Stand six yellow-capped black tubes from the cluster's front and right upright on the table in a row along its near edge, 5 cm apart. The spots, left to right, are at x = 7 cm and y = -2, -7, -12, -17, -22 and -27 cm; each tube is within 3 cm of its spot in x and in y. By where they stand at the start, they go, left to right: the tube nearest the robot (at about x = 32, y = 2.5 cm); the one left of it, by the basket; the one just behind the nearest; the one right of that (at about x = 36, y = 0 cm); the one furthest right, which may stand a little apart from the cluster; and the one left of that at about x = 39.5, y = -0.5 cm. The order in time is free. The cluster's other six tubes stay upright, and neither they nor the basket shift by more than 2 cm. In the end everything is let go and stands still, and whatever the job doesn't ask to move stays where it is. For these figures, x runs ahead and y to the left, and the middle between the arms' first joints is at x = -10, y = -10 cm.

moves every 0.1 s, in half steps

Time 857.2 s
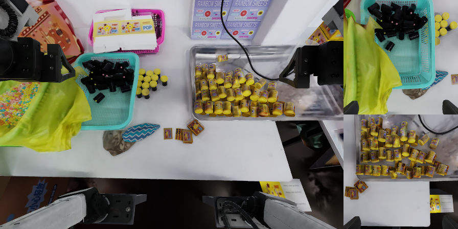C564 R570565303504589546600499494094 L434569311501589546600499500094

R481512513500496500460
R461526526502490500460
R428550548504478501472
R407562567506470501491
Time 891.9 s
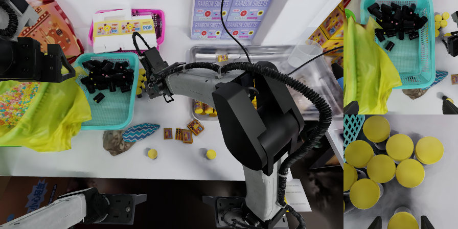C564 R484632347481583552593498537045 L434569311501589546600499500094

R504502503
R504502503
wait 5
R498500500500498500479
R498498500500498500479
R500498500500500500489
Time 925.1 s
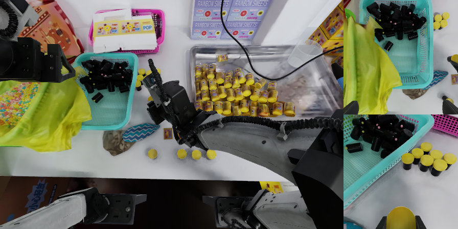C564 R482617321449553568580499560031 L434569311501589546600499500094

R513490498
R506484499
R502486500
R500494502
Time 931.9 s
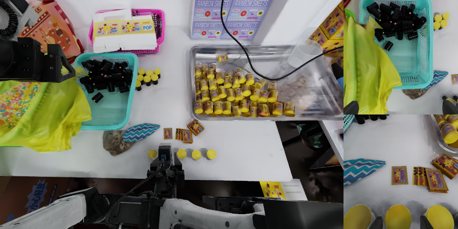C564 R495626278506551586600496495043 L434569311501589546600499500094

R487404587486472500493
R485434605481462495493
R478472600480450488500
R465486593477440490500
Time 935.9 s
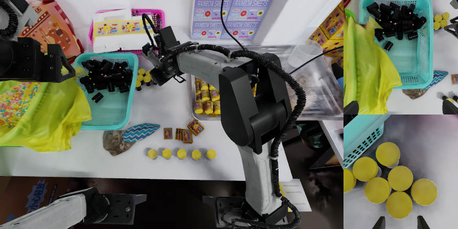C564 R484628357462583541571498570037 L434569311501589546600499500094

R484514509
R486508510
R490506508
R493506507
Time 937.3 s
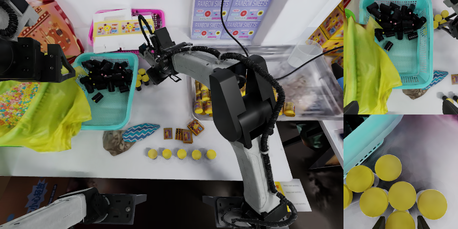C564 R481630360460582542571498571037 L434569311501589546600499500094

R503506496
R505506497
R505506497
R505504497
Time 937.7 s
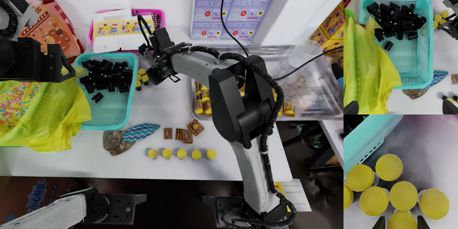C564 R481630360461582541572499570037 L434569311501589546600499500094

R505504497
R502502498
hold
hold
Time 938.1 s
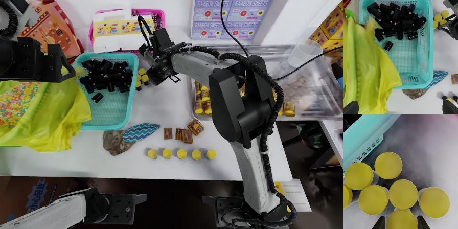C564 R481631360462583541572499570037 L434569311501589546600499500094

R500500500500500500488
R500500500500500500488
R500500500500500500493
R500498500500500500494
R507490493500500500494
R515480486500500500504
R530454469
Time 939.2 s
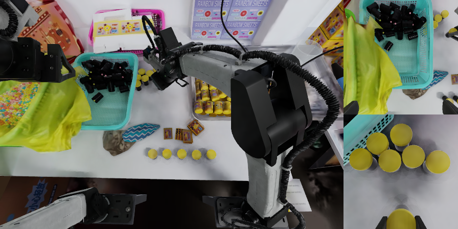C564 R488623347464585538572500569031 L434569311501589546600499500094

R554424436509508504500
R534450467509506504500
R522468490508506503500
R514474502509504504500
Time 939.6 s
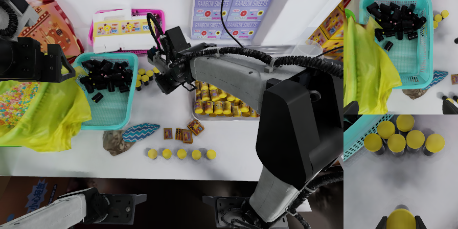C564 R492619340465585539573500568031 L434569311501589546600499500094

R511472504509504506500
R511472504509504506500
R509470506509502506500
R507468507509502506500
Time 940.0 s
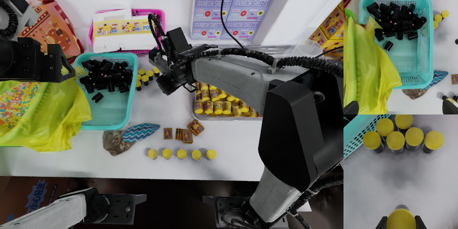C564 R493618340465585540574499567031 L434569311501589546600499500094

R505472509509502504500
R501484504
hold
R500506498
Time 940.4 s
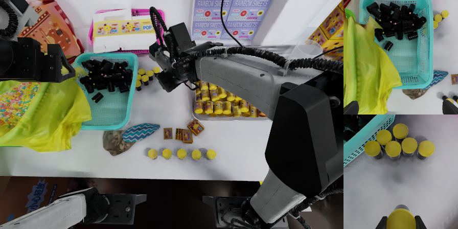C564 R493615341463582543574498567031 L434569311501589546600499500094

R500506498
R500506500
R500506500
R500504498
R500504498
R500504498
R498504500
R500504498
R518504467
R538504434
R561498395
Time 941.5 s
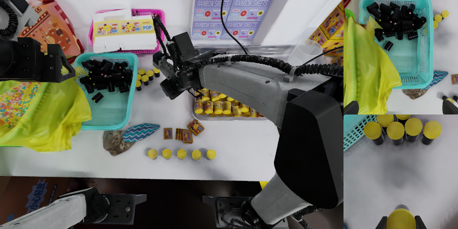C564 R498619333465585540574499567031 L434569311501589546600499500094

R569476384506500503500
R574466383509500506500
R575472385509498506500
R579484384508498503500
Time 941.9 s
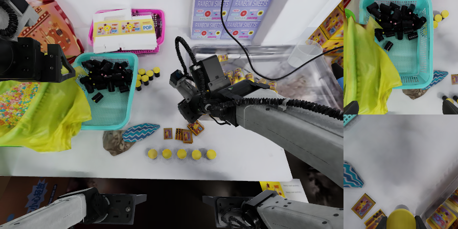C564 R512616312465584543576498565031 L434569311501589546600499500094

R584492383
R592498380500494502500
R597504377496492501500
R600514371492490501500
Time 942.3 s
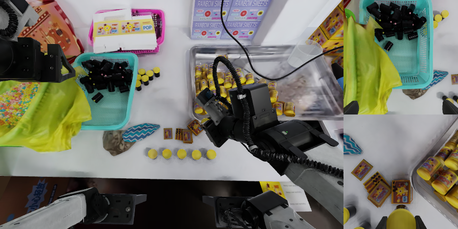C564 R529613296467580550579495561031 L434569311501589546600499500094

R599522363488486500500
R577544375486482500500
R552562387484478501500
R513576415481472503500
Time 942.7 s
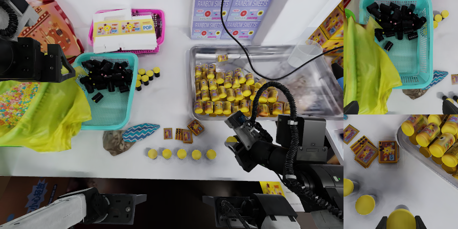C564 R545616283471580553582491557031 L434569311501589546600499500094

R490572439485472505500
R478554464492476509500
R477540480496482509500
R481522495503486509500
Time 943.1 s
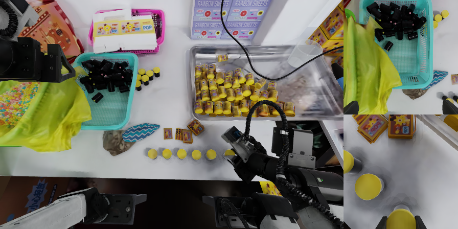C564 R546628275468584544577496563031 L434569311501589546600499500094

R484514501505490507500
R484510501503490509500
R484510499503492509500
R484504499501492508500
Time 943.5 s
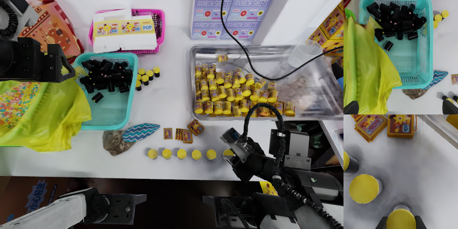C564 R546631276468583545577495564031 L434569311501589546600499500094

R484502497501492508500
R485498495499492508500
R485500495499492508500
R483500493499492508500
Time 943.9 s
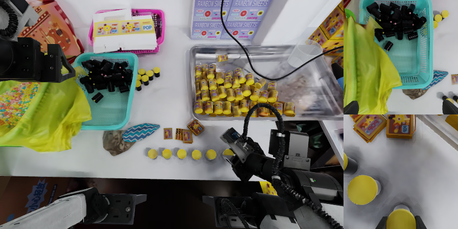C564 R546631276468583546577494564031 L434569311501589546600499500094

R485500493499492508500
R487500494497492508500
R489500494497494506500
R493500495
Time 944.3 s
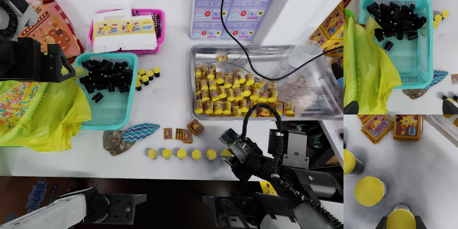C564 R545631276464582544575497567031 L434569311501589546600499500094

R498498498
hold
hold
hold
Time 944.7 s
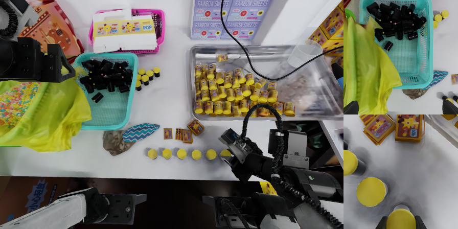C564 R544631276463582544574497567031 L434569311501589546600499500094

R500500498498502500518
R500500498498502500518
R500500498498502500512
hold
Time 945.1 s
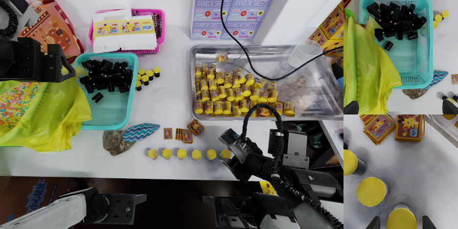C564 R544631276463582544574497567049 L434569311501589546600499500094

hold
hold
R509472495
R516444493
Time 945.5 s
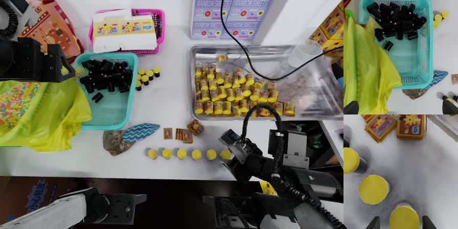C564 R545630275463583542575499566049 L434569311501589546600499500094

R523392506
R524356523
R519354542502492500500
R513376551495490503500
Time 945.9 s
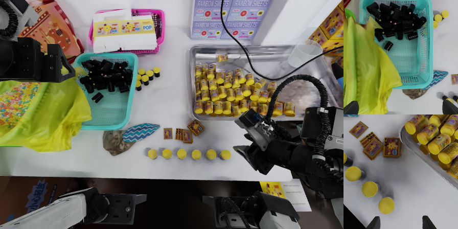C564 R550610280467581548577494564049 L434569311501589546600499500094

R506418544493492505500
R504440535495494503500
R499468516497496504500
R497480506
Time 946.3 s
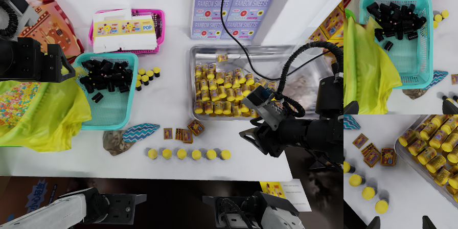C564 R551599287465583544576498565049 L434569311501589546600499500094

R496490501
R495492503
R497490506
R497490506
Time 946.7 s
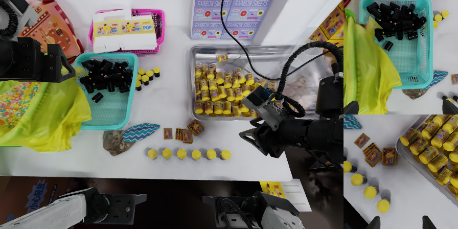C564 R551599287464583543576499565049 L434569311501589546600499500094

R499490506
R499494504
R500496502
hold
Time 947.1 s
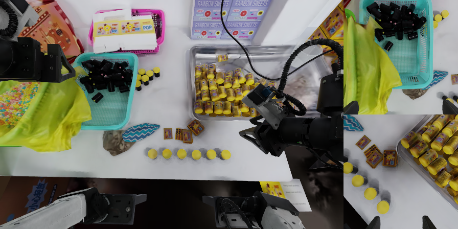C564 R551598287463582543575499566049 L434569311501589546600499500094

hold
hold
hold
hold
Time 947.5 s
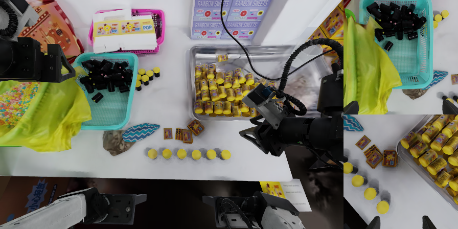C564 R551598287463582543575499566049 L434569311501589546600499500094

hold
hold
hold
hold
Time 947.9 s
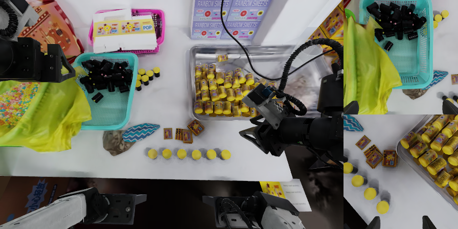C564 R551598287463582543575499566049 L434569311501589546600499500094

hold
hold
hold
hold
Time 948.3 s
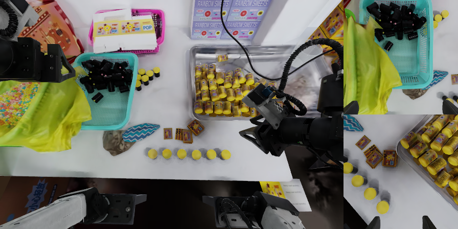C564 R551598287463582543575499566049 L434569311501589546600499500094

done
